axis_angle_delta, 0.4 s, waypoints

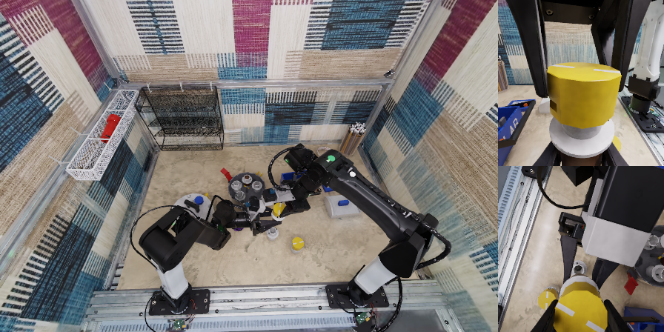R 222 -45 240, -9 49 -87, 96 26 5, 42. L 222 -39 175, 0 -100 5, -100 0 0, 36. Camera -113 60 882, 63 -1 -78, -3 -100 -1

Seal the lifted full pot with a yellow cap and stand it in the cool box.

right position: 0.0 -0.1 -1.8; rotation: 0.03 0.91 -0.42 2.2; gripper: 2.7
left position: 0.0 0.0 0.0; rotation: -0.88 0.00 -0.48 0.1; gripper: 2.2
